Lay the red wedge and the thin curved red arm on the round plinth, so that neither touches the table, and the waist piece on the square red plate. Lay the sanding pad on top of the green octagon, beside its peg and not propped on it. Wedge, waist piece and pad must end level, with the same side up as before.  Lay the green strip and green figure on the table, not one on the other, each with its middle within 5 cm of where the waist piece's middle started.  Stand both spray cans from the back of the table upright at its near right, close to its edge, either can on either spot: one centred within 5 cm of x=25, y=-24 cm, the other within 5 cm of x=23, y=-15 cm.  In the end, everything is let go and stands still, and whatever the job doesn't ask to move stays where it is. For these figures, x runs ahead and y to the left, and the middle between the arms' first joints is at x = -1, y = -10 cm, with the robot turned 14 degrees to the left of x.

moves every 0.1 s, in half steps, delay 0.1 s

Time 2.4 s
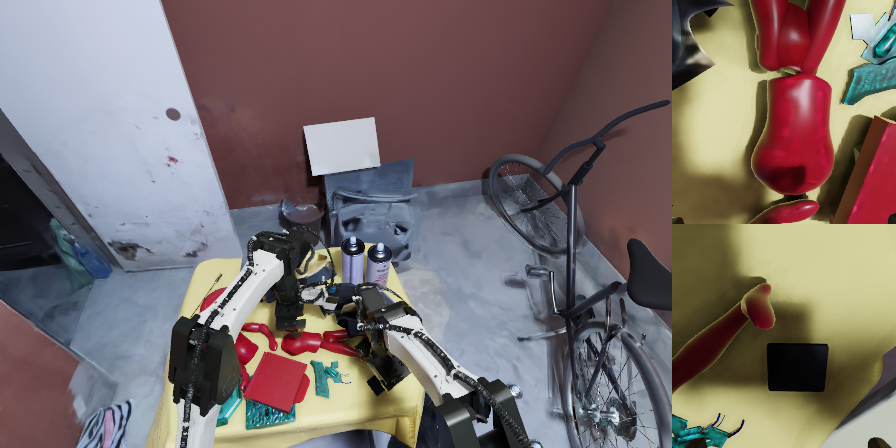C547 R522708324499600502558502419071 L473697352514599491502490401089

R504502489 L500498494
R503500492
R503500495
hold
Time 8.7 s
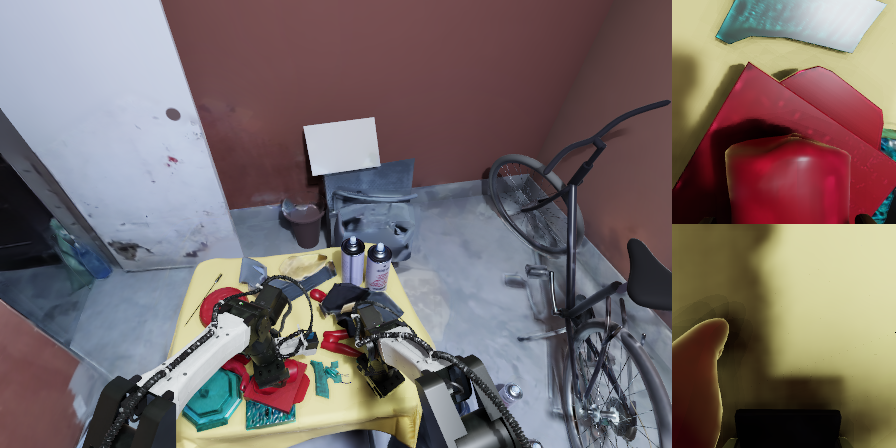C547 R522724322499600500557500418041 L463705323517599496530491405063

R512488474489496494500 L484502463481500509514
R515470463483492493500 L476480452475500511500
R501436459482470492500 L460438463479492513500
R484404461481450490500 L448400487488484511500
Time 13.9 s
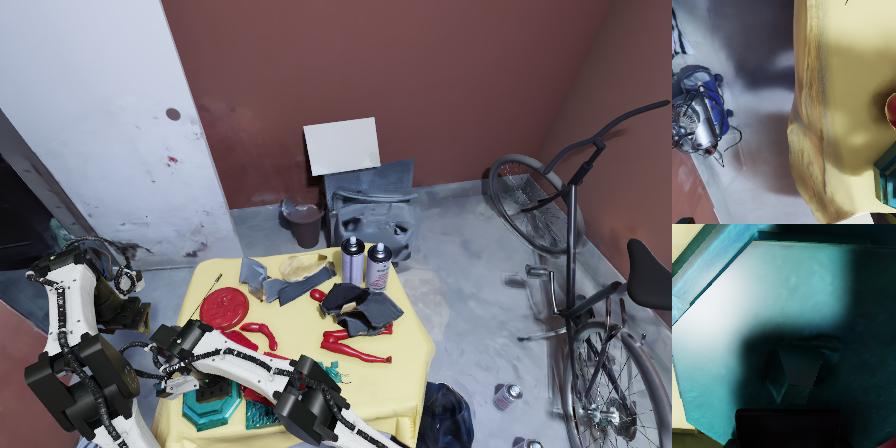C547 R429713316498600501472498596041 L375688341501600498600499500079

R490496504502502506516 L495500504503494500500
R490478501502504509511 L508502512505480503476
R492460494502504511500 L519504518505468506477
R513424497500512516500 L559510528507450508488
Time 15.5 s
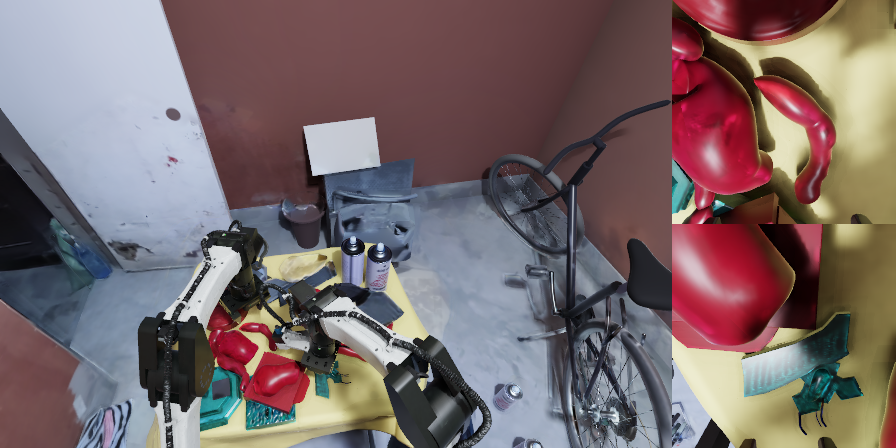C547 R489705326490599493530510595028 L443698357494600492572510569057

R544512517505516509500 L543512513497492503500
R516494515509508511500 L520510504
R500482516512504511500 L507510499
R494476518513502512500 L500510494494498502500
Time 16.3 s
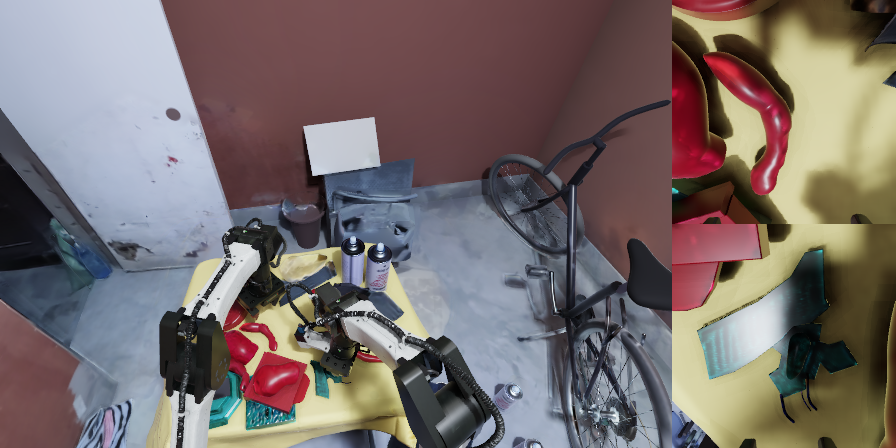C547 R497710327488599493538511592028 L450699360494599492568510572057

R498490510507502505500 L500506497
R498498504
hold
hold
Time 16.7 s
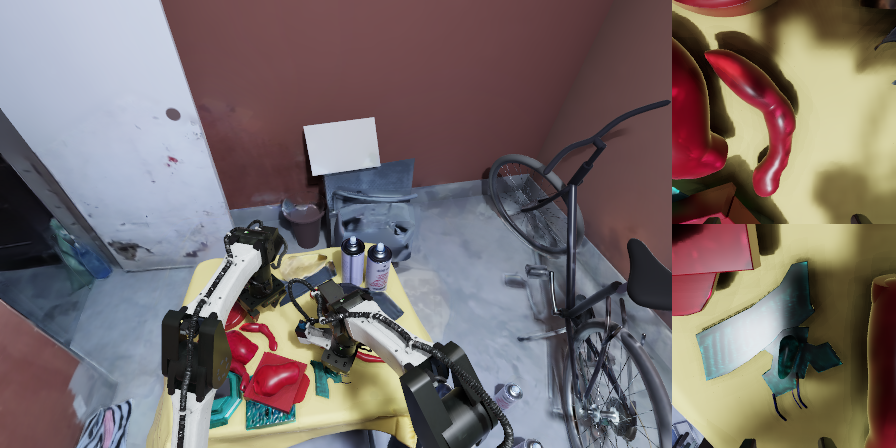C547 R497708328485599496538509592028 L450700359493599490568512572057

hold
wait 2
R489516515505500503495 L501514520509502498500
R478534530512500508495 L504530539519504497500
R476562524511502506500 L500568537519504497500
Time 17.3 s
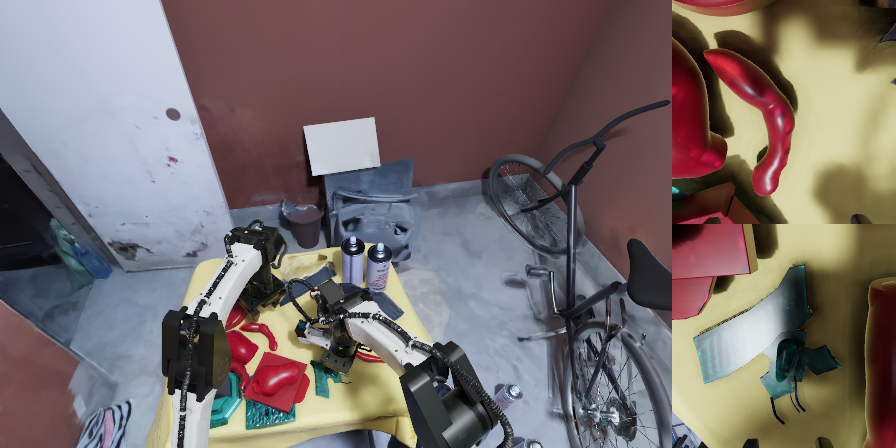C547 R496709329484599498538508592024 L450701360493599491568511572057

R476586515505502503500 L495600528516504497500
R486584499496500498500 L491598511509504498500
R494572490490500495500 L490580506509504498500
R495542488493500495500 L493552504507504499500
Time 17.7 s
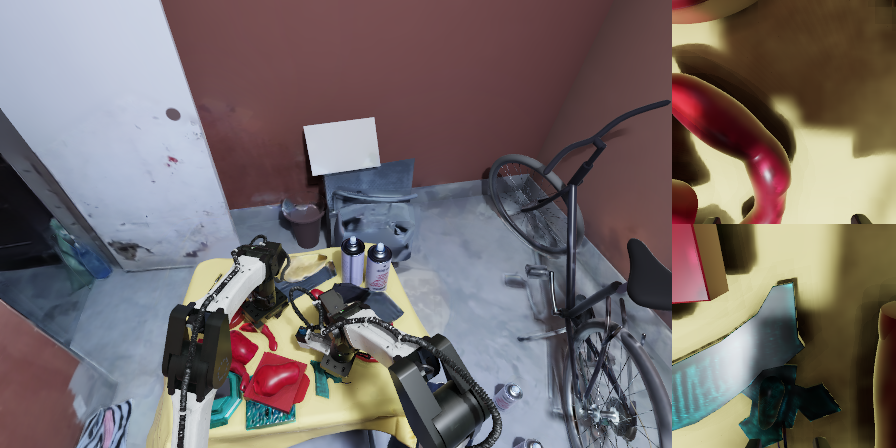C547 R496719330483599499538507592023 L450716359493599490568512572057

R496526490493500495500 L492540497502504499500
R498520491493500495500 L492520499
R498518491493502495500 L492514497
R498518491493502495500 L492512497
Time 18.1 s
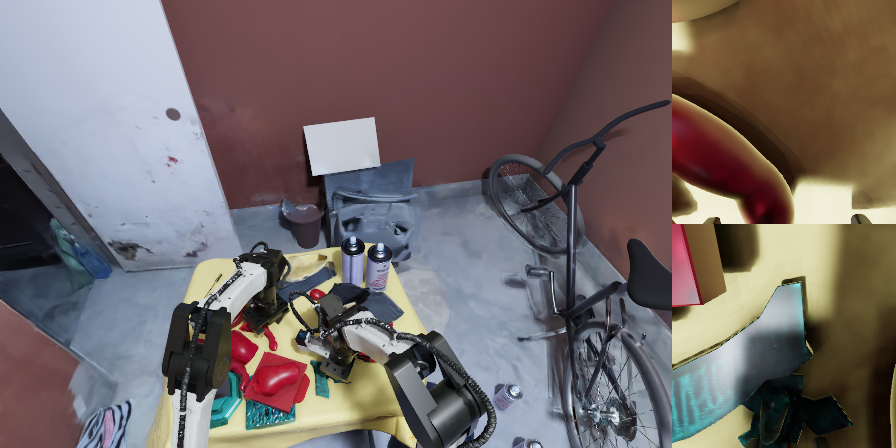C547 R495721329483599499538508592023 L450720358493599490568512572057

R498518491493502495500 L492508499
R499520490493500495484 L493504504
R501520489493500495484 L493504504
R509512486493498495494 L493504504502504499460
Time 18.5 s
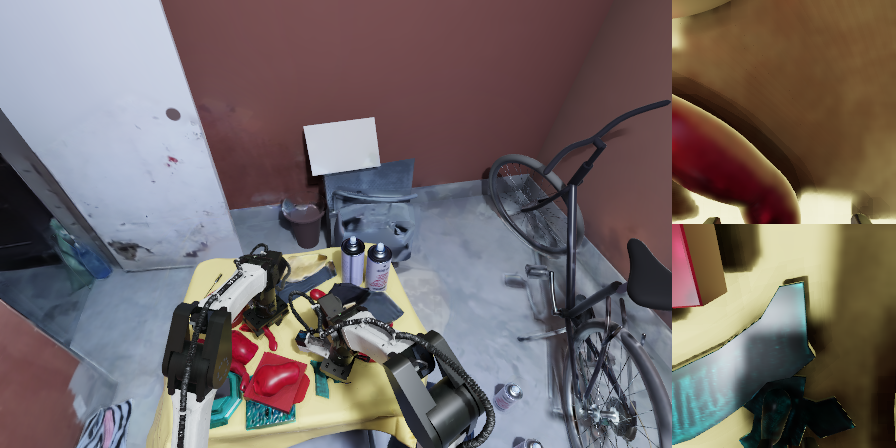C547 R495722329484599498538508592009 L449721357493599489568513572057

R517500486496496498500 L493502504502504499460
R542498472493498495500 L493500498500502500471
R564496455490498495500 L495500491497502500487
R565472446484506490500 L493480477491504502488
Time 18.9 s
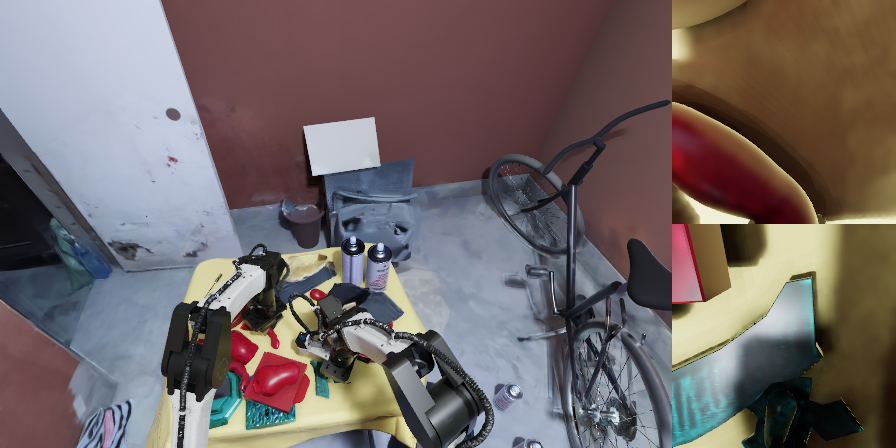C547 R497723327485599497538509592004 L449722357493599490569512571020

R550440457484516490500 L490460464484506503488
R500408494491534492500 L478418474486520505490
R467388523495552491500 L467374486488534505490
R423388561502568493500 L443368544505556503490
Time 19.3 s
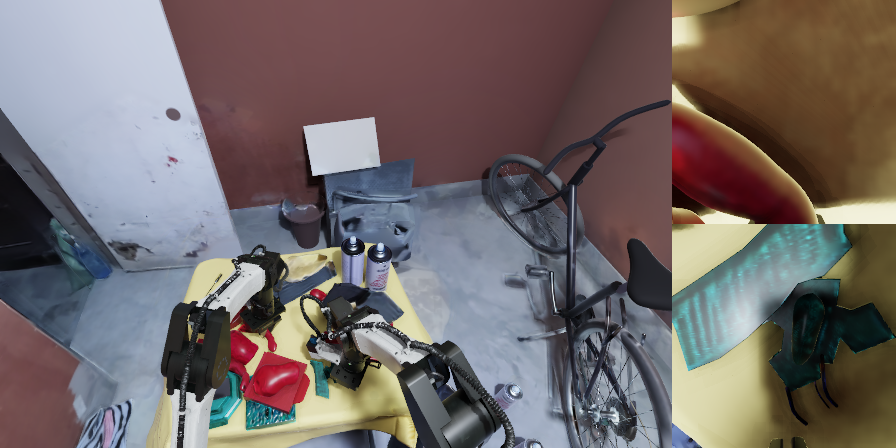C547 R502716324487599492546513588004 L447718355491599485573516566020

R403404568501576492500 L420386575515574502490
R388446579498580491500 L400424587517578504490
R382474587499580493500 L393462588512576505490
R386512589504566499500 L411498572505558506490
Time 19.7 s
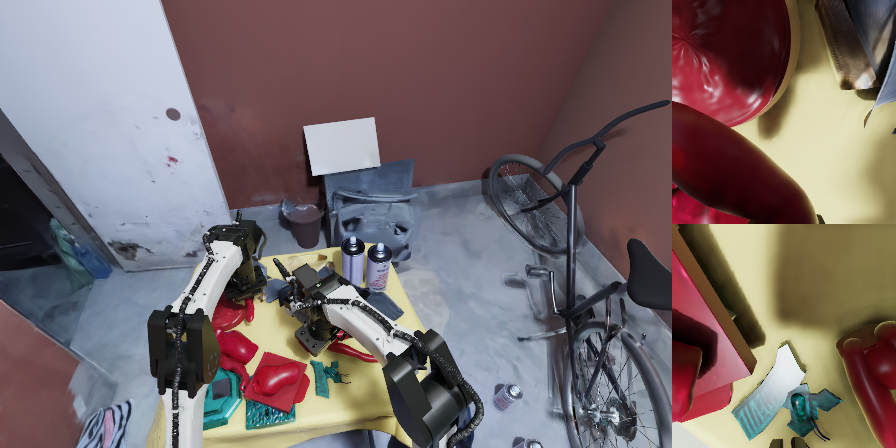C547 R481701338482598501571512569004 L435700370490599503590508544020

R390538590510552502500 L431518555500544503490
R430568563508530501500 L462542530492524499490
R454582551511514501500 L483558517487508498490
R488568523507506496500 L501560507485502498490
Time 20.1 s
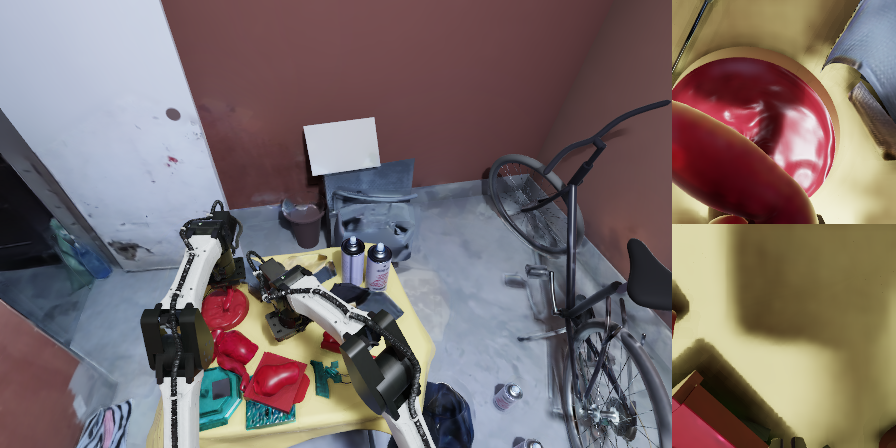C547 R465709347483598504584512553004 L422703379489599507596509528020

R508558506503502492500 L507556502487500498490
R511540501501500492500 L510530499493500498490
R508526506502500493500 L510508499
R504518510503500495500 L508504501
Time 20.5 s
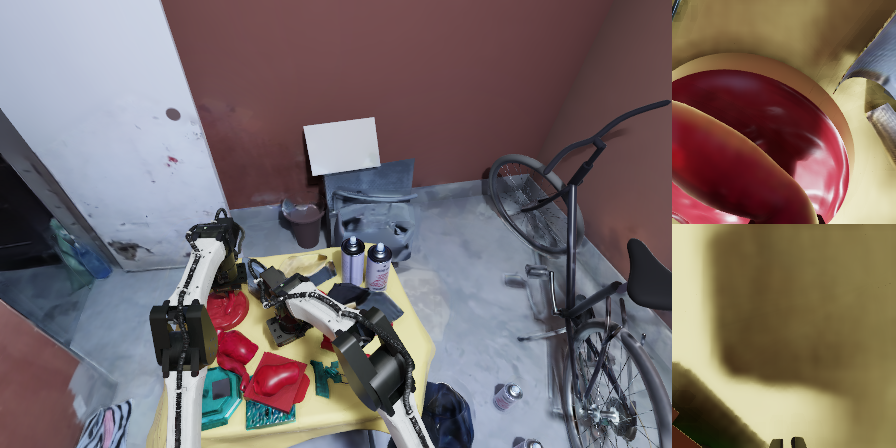C547 R465716347484599504585512552004 L421710380489599501596510527020

R504514510505500496500 L508504501
R504514510503500495500 L508504501
R505516509503500495500 L508504501
R505514506503500495500 L507504499
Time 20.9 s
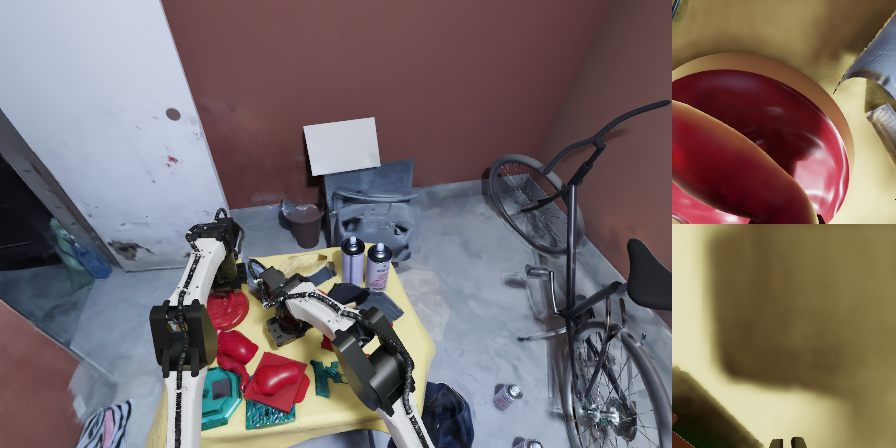C547 R465716348484599504585512552004 L421710380489599501596510527020

R504508507 L506504500
R501502504 L506504500
L506504500
L504502499
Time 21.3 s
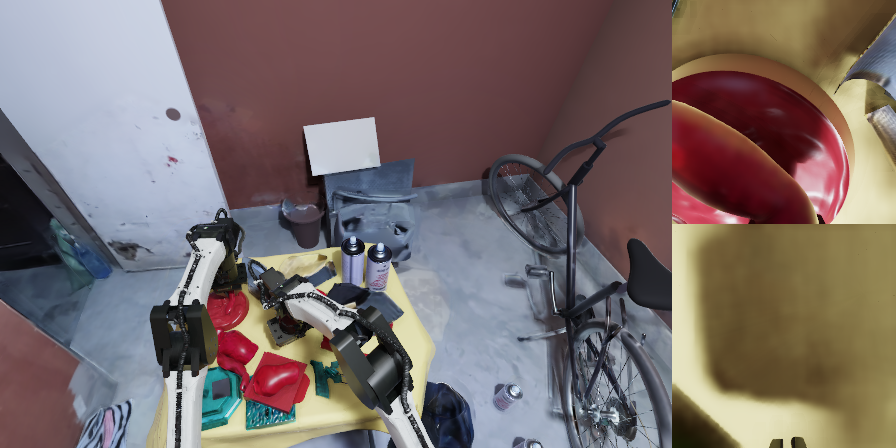C547 R465717349486599505585509551004 L421711380489599501596510527020

L504498499
L504498499
L503498500
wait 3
R512480489496498495500 L501510502496498498490
R523462480493496492500 L501522502493498498490
R536414505506494500500 L501532504494498500490
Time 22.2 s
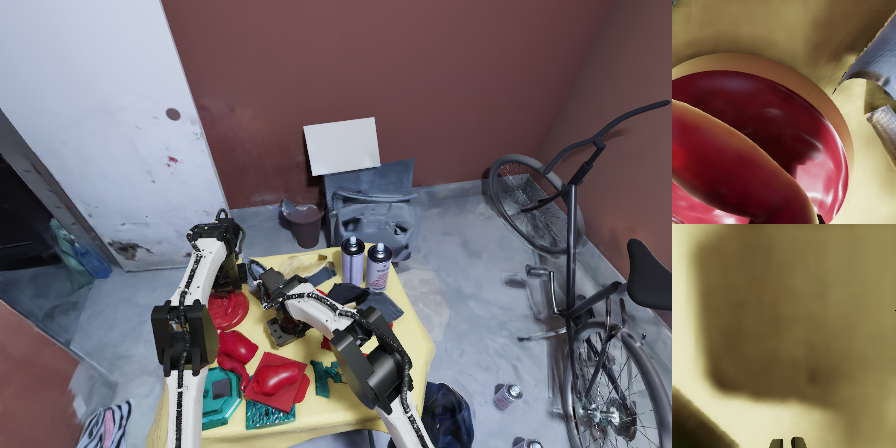C547 R466718348486599505585509552004 L422711380489599501596510527020

R548364530521490509500 L502540499
R576340572542490521540 L500528494
R609330607559494531540 L499520490494500500490
R643356609559498531540 L501516492
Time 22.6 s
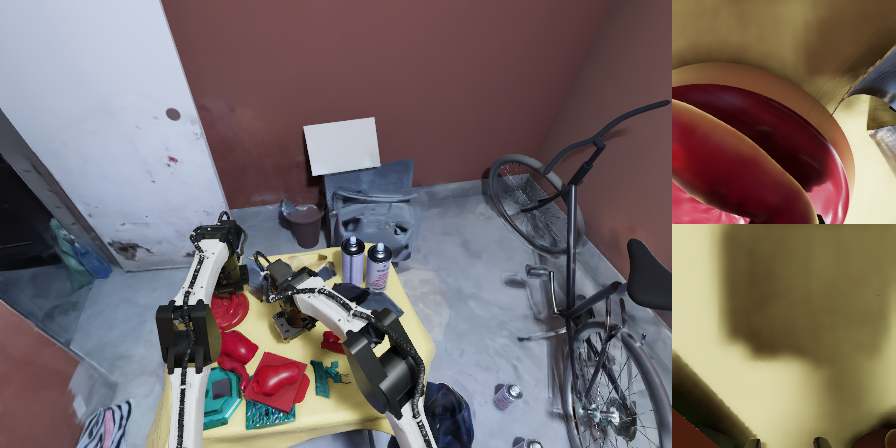C547 R473707351483598511583508556033 L422714380489599498596511527020

R647386602556498528540 L499512496
R638404592554494525540 L500512497499500498522
R627402585554490525521 L499512498500500500522
R627392585556492528507 L499492498503500500516
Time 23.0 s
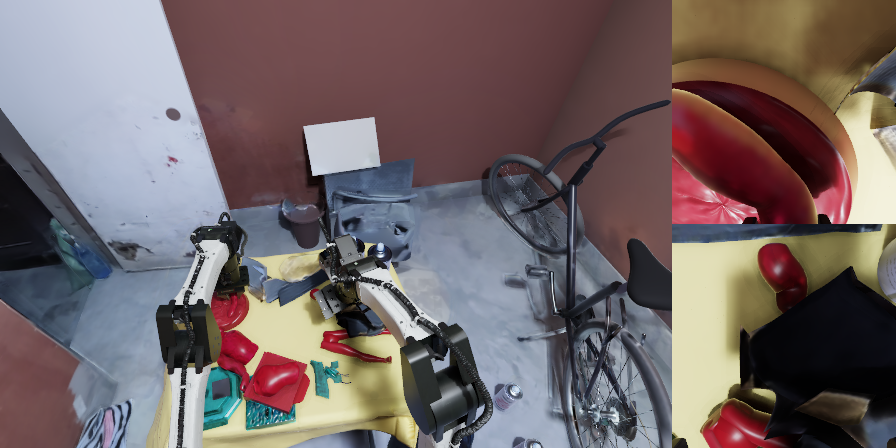C547 R500695366476591533586504551090 L422715380489599497596511527033

R630386586559494528500 L497472503508498501500
R621394575552498523500 L507424502521496503500
R608404563547498520500 L517384496530494503500
R572420543536498514500 L550352472538492504500
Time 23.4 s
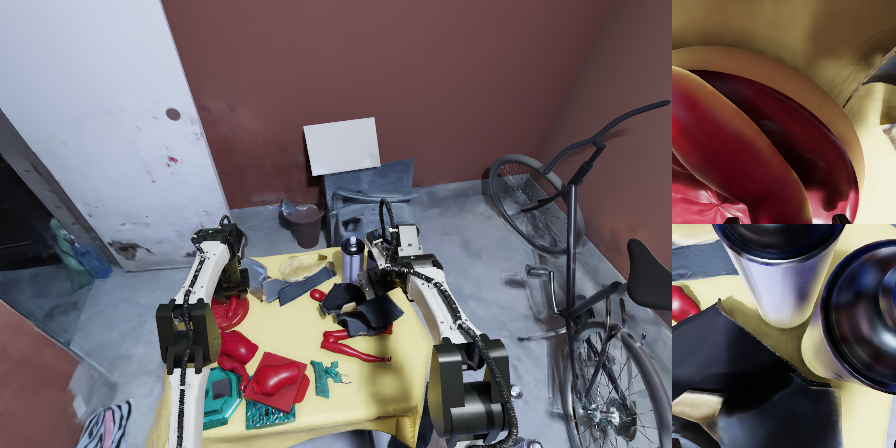C547 R525687378471581550589503546093 L422715378489599495595511527041

R548430530529498509500 L578338459544490504500
R520438520524498506500 L601370430541490504500
R507442515521496506500 L609410421538488504500
R503444513520496504500 L607456404531486505513
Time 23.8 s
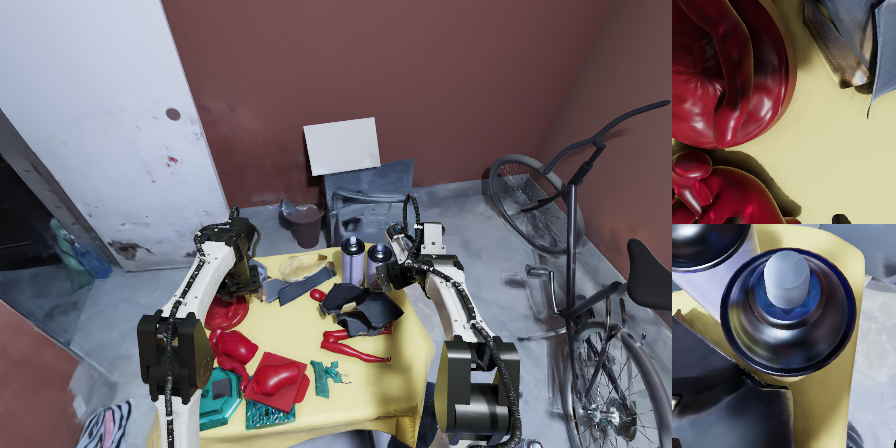C547 R534685381471578555590503544093 L437696366489599508595508529041

R502444511518496506500 L603476399527484506513
R502444511518496506500 L601480396528484508507
R502444511518496506500 L599476395529484506500
R502444511518498506500 L599474398532482504500
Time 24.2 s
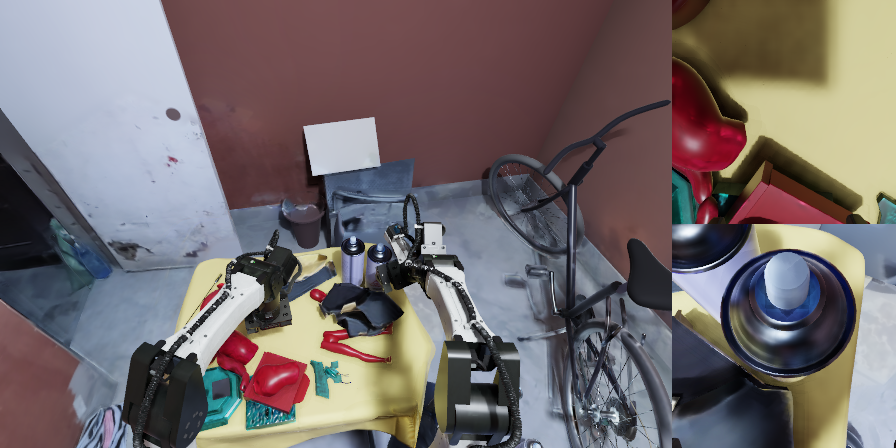C547 R534685381470578555590503544093 L458695344486598512595510529053

R502446511520498504500 L600476402533482501500
R499450511517498501500 L606496408533484498500
R498462510513498502500 L608516411533488495500
R498480507506498500500 L591536421527494498500
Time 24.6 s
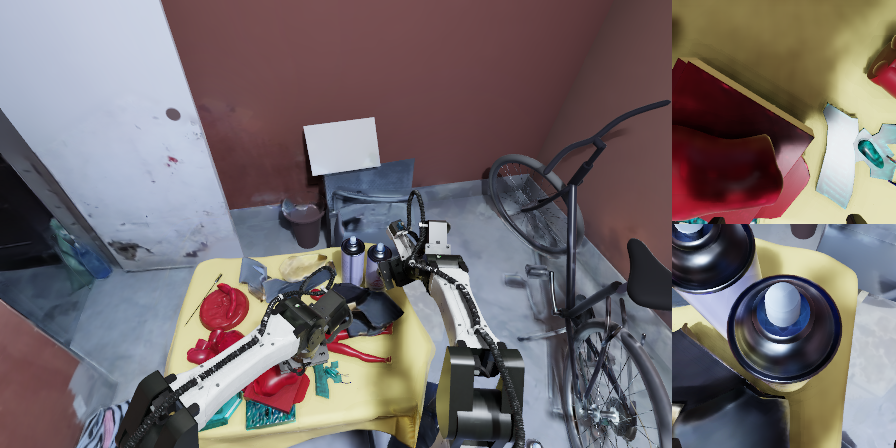C547 R534680381468573560589502545093 L478696324484596521596510528053

R501496504 L575544434523498496500
L544536459516500500500
R502506499 L519534476510502505500
R502506499 L502522496508500506500
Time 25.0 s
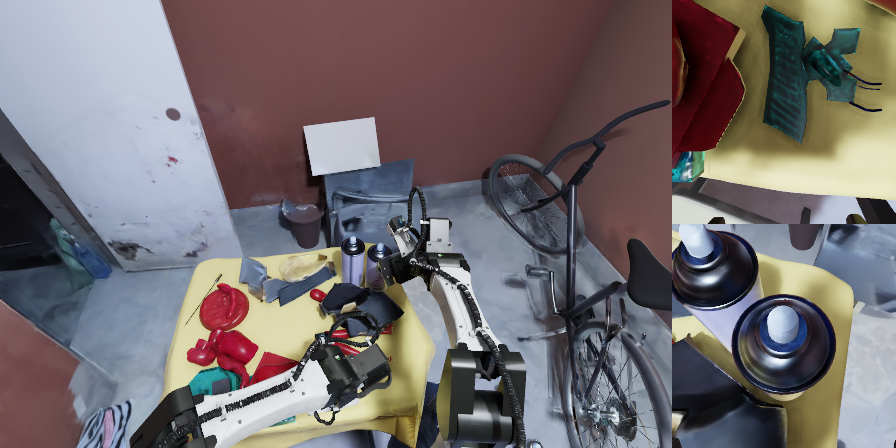C547 R534678382467572562589501546093 L492702310486595526597508523053

R502506499 L492514507508498506500
R502506499 L491506511510498505500
R502506499 L491506511510498505500
R502508499 L491506511508500503500
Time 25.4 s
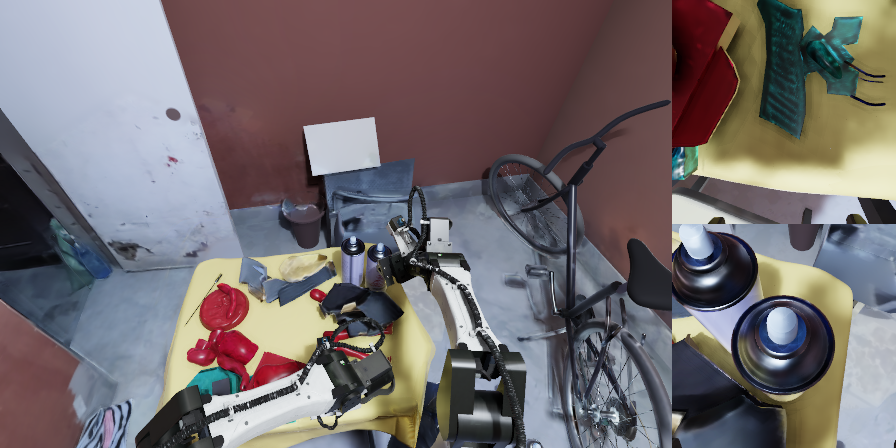C547 R534677382467572562589501546093 L492704309485595526597509523053

R500508497 L491506511508500503500
R500508497 L492504509505500503500
R500508497 L497498508
R500508497 L498498504
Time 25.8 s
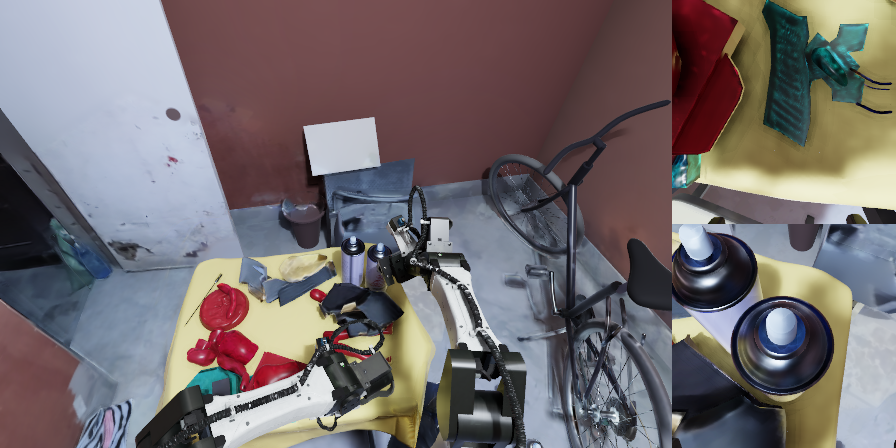C547 R534677382467572562589501546093 L491705309483594529597510524053

R500508497
R500508497
R500508497
R502506499
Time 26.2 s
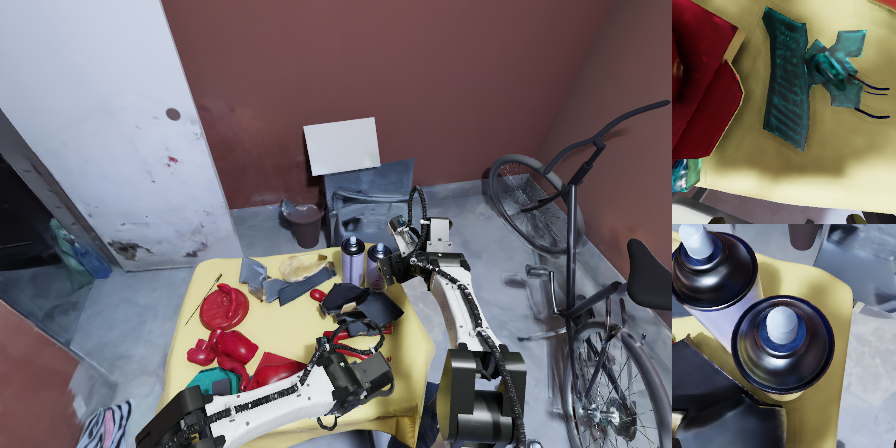C547 R534677382467572562589501546093 L491705310483594530597510524053

R500506500
R500506500
R501504502
R501504502
R496508520506504500500 L525502523516510488494
R493510538510504499500 L550506549533520477494
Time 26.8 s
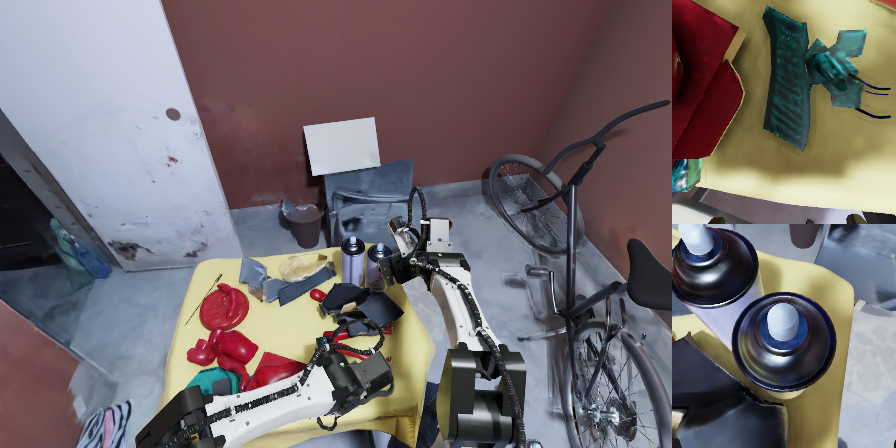C547 R534678382467572561589501546093 L491705310483594530597510524052

R482532561513504499500 L543528555541528475500
R470552579511504501500 L534538555547534472500
R462562575508502501500 L514546543531526481500
R459556565506502500500 L506546540516514488500
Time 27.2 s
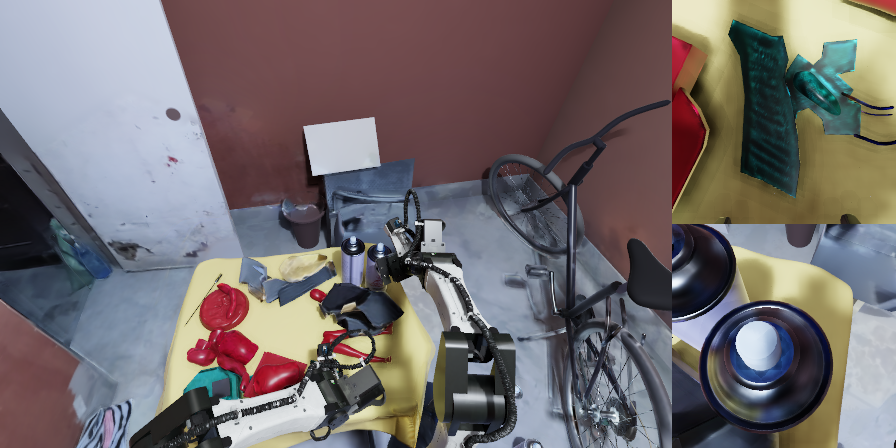C547 R533687389468573561589501545094 L490717313490590542599505513048

R470528550508502501500 L509528537509506492500
R479506542510502502500 L498526528503500497500
R487490530511502501500 L495520512
R488486523508502501500 L498510507500502503500
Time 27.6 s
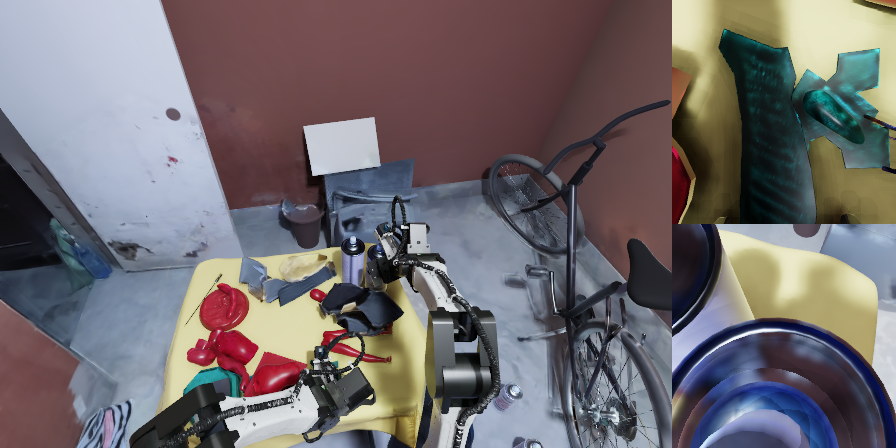C547 R529695393468575558589502546094 L489722316493589545599502512048

R489488518508502501500 L502504506
R489490515507502502500 L501504504
R489492512506502500500 L501504504
R489494512506502500500 L502504506
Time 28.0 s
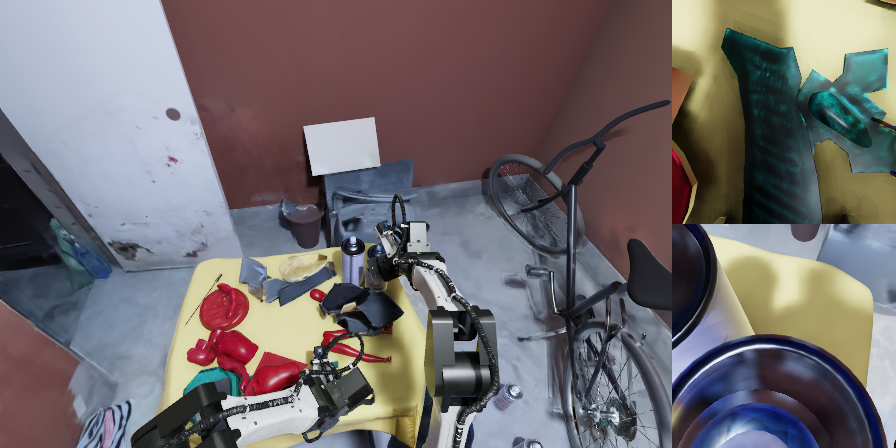C547 R529695394468574559589502546094 L488723316493589545599502512048

R489494512506502500463 L497506503500502503474
R494496511506500500463 L493508498497502505474
R498502501500500500480 L485492492494506511486
R503508495496500501490 L478478487489512515489
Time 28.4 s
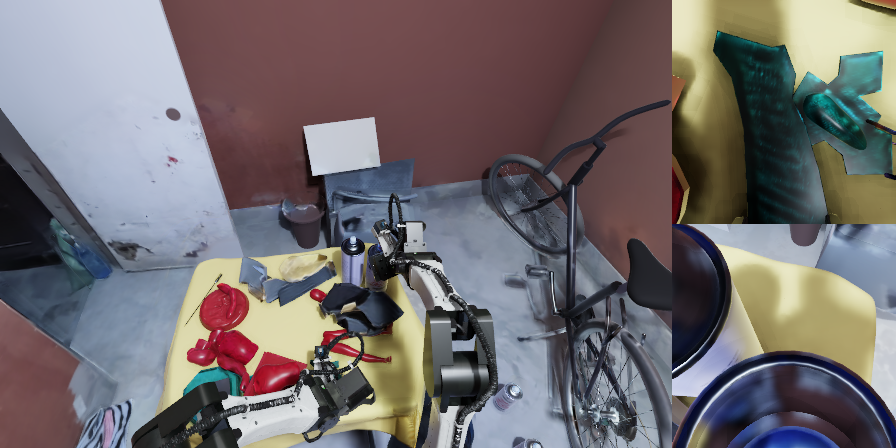C547 R527694395468573560589501546067 L489723317493589545599502511033

R504498480487500501490 L480442489486534517489
R504490468479500500490 L484408490482554516489
R504442459476502500490 L499366511487588503490
R505396454474502501490 L516336531491614489490
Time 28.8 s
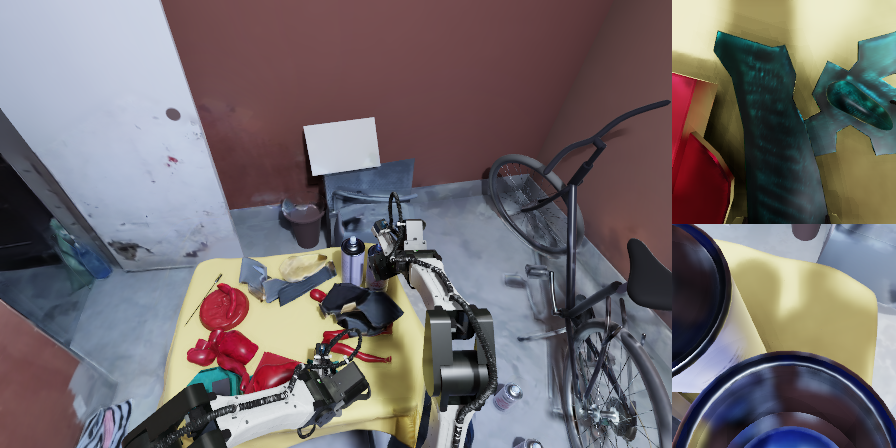C547 R527694394469576557589503545067 L485718316491591540599512495033

R505340466493504501490 L516340555503632479490
R506306476508506501490 L515358566513644475490
R511338440517512501490 L501426565517648480490
R514368400523516502490 L497472566523648480490
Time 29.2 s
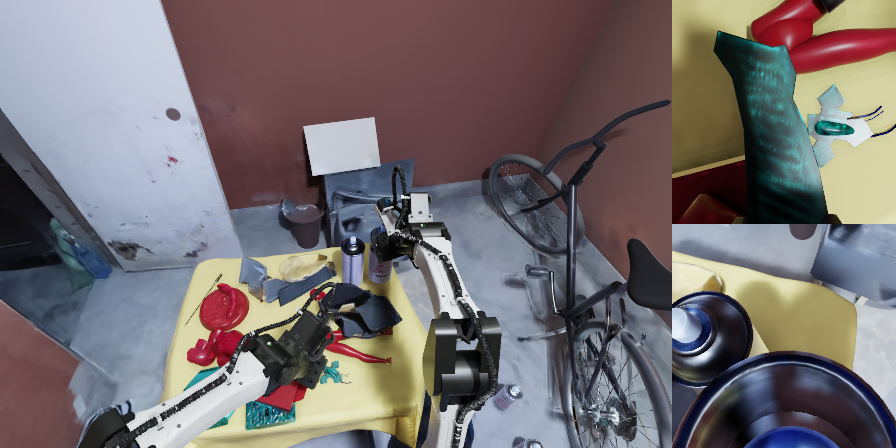C547 R528673394471576558590503543067 L480699328517591536584505447033

R516426345515520502490 L489518560518642481490
R516462324513520502490 L480550560514636483490
R516494317510520502490 L479554558510622484490
R517512321507522499490 L476544558507610483490
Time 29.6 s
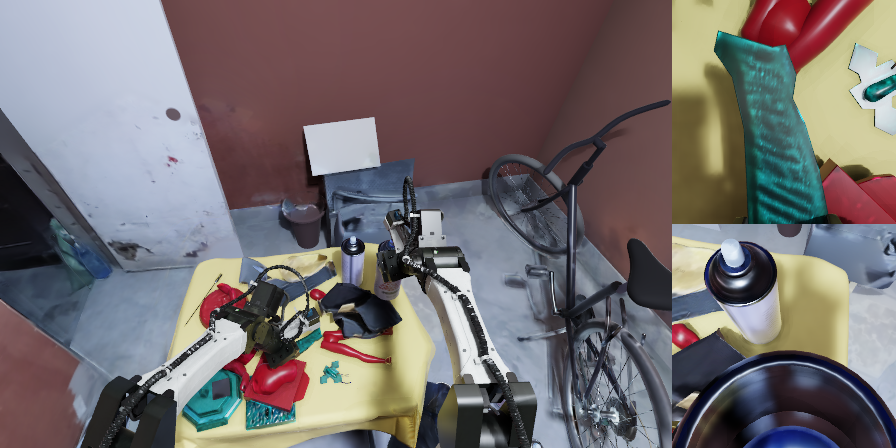C547 R531667370476576561594502534067 L469708339536591518542501409033

R519522321504522499490 L483534547502586485490
R522524322504524499490 L487524543500566484490
R521526333508522501490 L499506533500542484490
R518532341510520499490 L507494526498524486490
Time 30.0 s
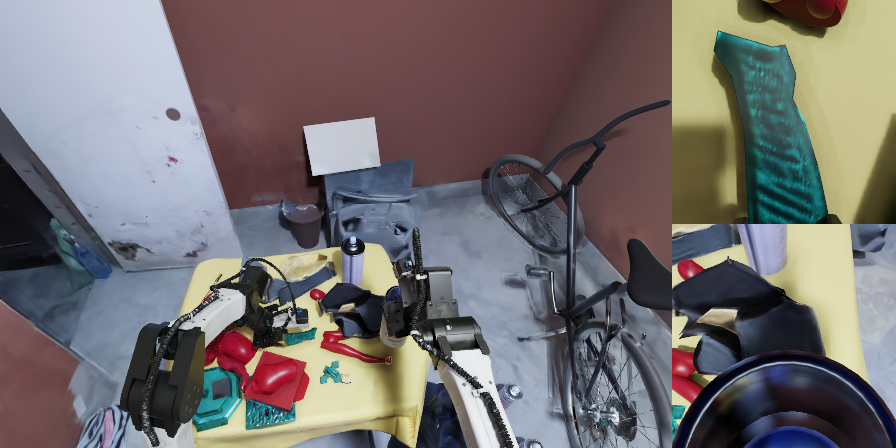C547 R532672341483575563597502524067 L462718350541591503506500400033

R508550387511510501490 L515482514498510486490
R504568428511504501490 L521478509498502486490
R505576464504502499490 L521476503498500486490
R503566482502500499490 L520478501498500486490
